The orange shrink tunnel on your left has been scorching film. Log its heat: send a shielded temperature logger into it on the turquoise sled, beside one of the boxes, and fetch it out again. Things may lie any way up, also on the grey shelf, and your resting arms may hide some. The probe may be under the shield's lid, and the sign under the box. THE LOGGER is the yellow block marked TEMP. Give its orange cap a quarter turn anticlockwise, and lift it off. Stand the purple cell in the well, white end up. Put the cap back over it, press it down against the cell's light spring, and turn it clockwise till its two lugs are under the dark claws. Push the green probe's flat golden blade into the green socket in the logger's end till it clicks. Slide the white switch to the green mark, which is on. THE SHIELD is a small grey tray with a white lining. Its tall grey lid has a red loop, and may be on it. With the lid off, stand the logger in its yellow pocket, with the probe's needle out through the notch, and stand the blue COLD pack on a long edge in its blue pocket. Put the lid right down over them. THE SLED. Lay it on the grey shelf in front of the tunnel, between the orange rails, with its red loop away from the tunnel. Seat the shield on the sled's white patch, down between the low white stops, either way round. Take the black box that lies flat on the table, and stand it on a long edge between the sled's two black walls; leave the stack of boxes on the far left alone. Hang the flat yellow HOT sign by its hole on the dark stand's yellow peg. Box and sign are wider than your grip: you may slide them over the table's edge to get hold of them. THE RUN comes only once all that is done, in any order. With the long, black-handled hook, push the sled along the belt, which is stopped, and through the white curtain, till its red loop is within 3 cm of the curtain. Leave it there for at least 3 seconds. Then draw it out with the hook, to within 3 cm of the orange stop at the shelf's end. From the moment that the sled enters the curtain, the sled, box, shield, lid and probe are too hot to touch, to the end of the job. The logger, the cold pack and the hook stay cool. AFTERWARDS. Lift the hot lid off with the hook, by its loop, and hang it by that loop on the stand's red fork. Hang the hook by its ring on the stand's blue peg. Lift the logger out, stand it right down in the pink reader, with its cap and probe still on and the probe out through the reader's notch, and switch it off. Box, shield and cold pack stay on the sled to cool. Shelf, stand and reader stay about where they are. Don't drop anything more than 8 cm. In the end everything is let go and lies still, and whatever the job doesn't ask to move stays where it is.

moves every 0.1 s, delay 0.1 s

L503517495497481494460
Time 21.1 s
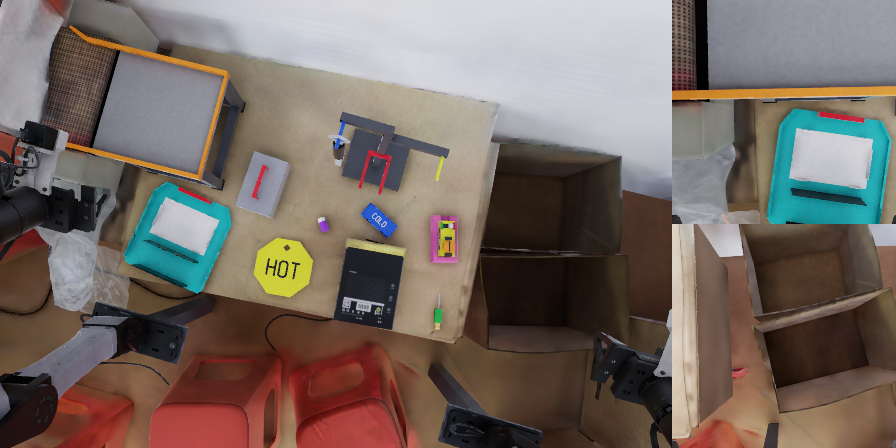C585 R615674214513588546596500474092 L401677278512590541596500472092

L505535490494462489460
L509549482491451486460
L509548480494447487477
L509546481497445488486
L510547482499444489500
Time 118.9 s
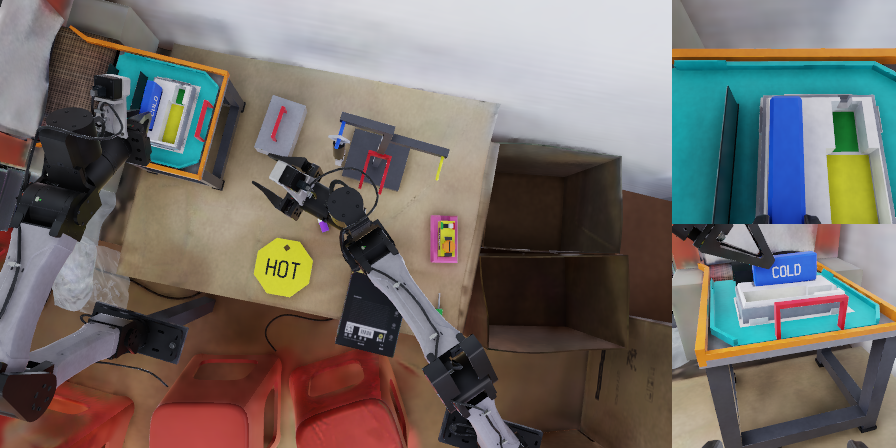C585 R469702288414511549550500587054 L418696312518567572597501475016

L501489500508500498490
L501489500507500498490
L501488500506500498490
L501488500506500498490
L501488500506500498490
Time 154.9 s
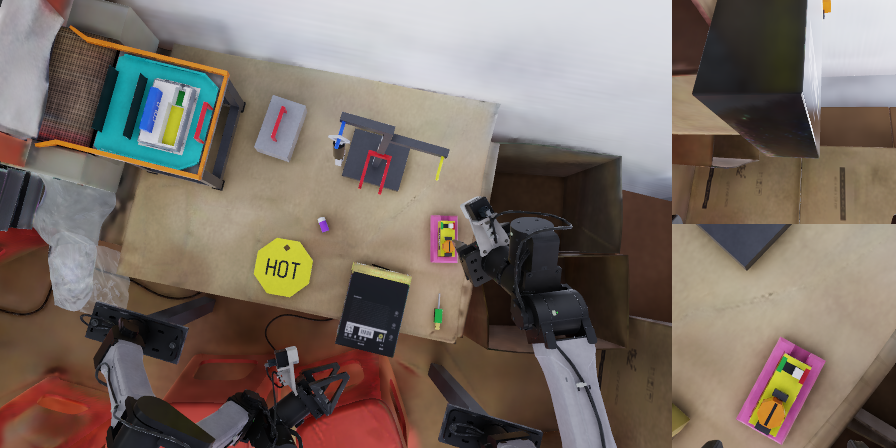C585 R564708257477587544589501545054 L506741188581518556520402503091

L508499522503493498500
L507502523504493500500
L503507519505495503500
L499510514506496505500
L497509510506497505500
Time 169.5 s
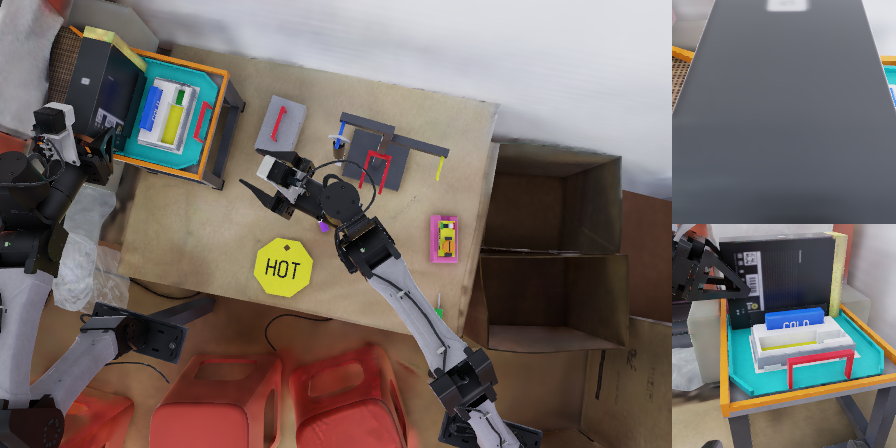C585 R466688287412510547547500588054 L399693306518550585598502478048

L499504501
L498504501
L499504501
L500504501
L500504501
L500504500
L500503500
L501503500
L501503500
L500503500
L500503499
L500503499
L501503499
L501500499
L500497498498501500490
L500497498498500500524
L501497498498501500523
L501497498498501500521
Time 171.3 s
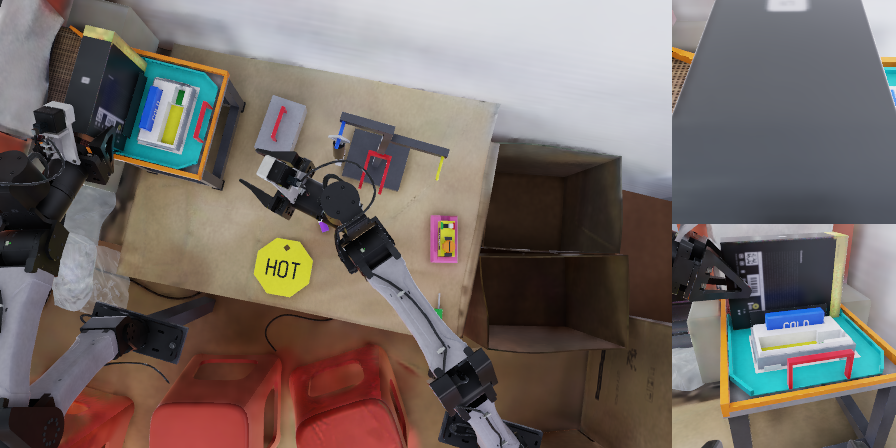C585 R466688287412510547547500588054 L399694307518550585598502478059

L500496498
L501495498
L501495498
L501497497
L501500497
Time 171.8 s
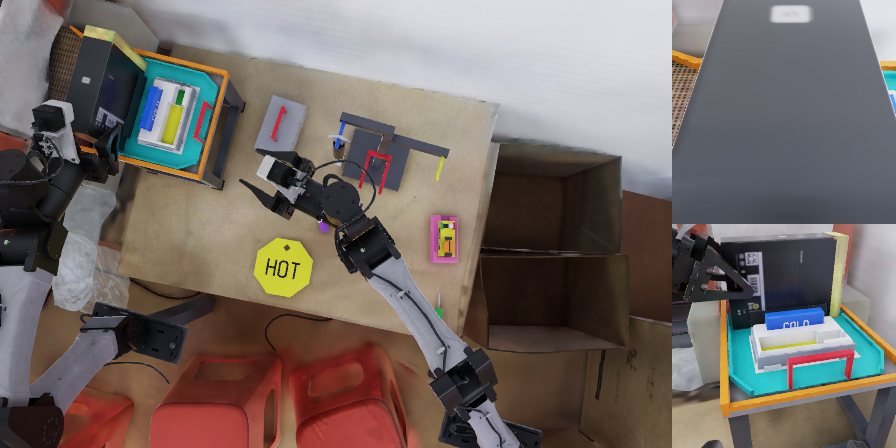C585 R466688287412510547547500588054 L399692307518549585598502478069

L498497488501500501500
L496492482504499501500
L495488478507498501500
L495492480506498501500
L494500483504498501500
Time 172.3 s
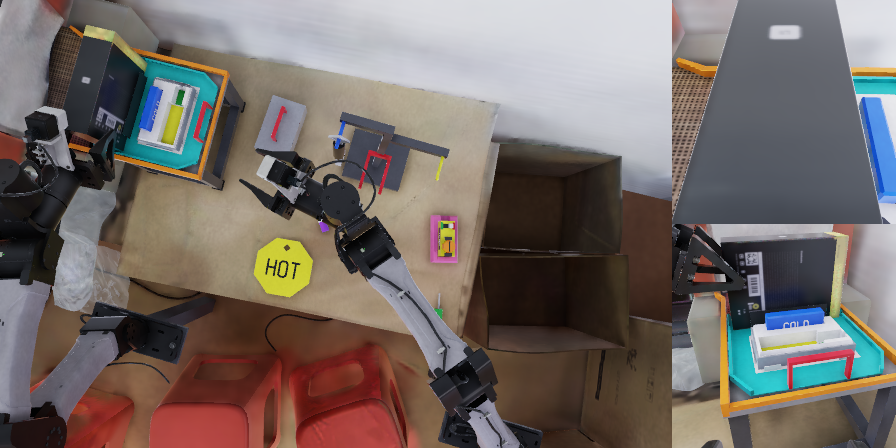C585 R466688287412510547547500588054 L399688303518546587598503478069

L494504486502498501500
L493505486502498501500
L495502486503498501500
L495502486503498501500
L495504487503498501500
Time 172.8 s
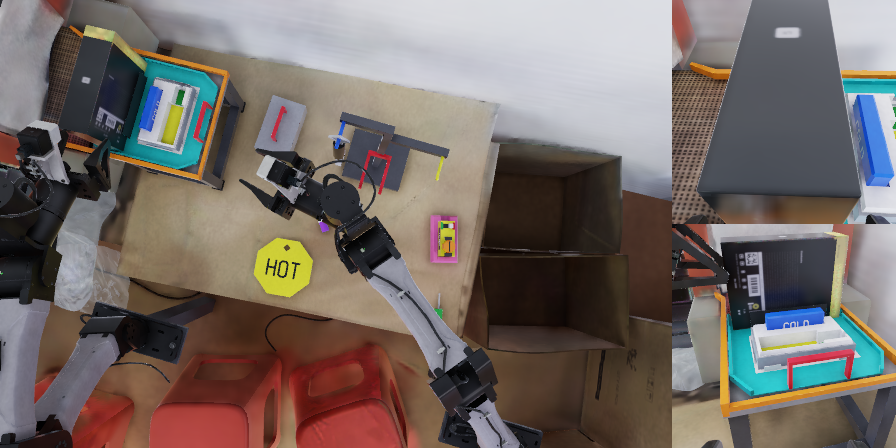C585 R466688287412510547547500588054 L398686299517542589598504480069

L495504487503498501500
L495504489
L496504493
L496505495
L496507496
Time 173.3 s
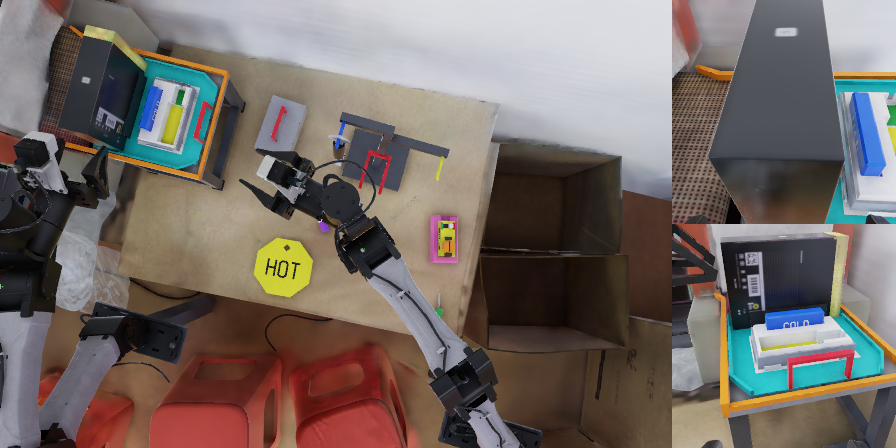C585 R466688287412510547547500588054 L398685296516540590598505480069

L496507496
L496507496
L497505497
hold
L499497501
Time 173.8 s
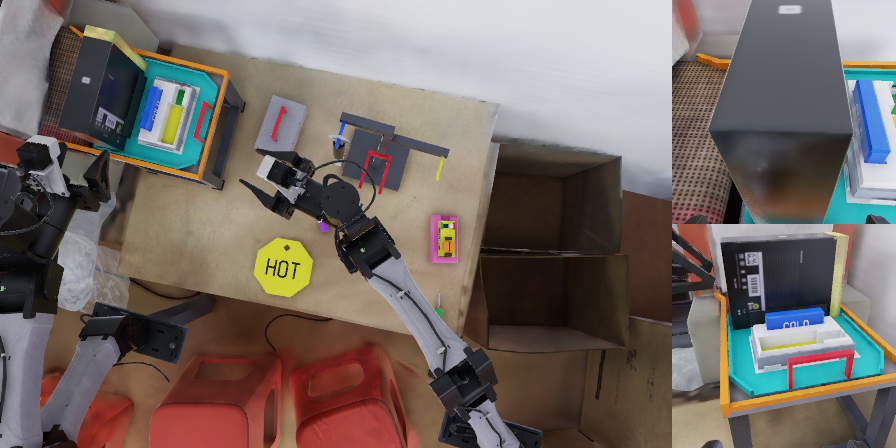C585 R466688287412510547547500588054 L397688295515541590598504481069

L499496502
L499496502
L499497502
L499498501
hold
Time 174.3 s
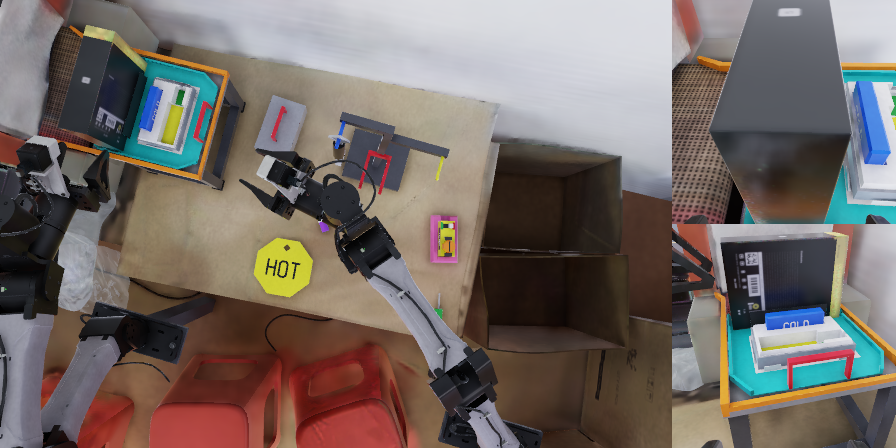C585 R466688287412510547547500588054 L397687295515540590598505481069

hold
hold
hold
R514497497501504503500
R527493494503509506500
R542495486501512507500
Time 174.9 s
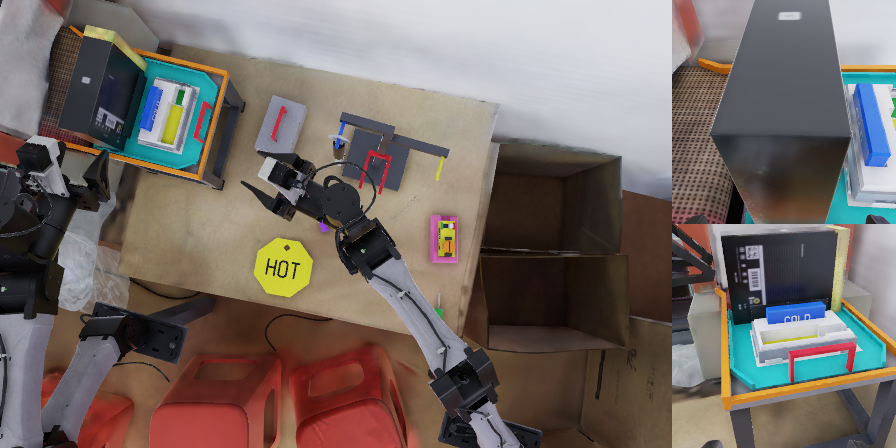C585 R467692286412513547547502588054 L397687295515540590598505481069

R550483484503515509500
R562483482502518509500
R569488481499520508500
R573501480494521505500
R575512479490522502500
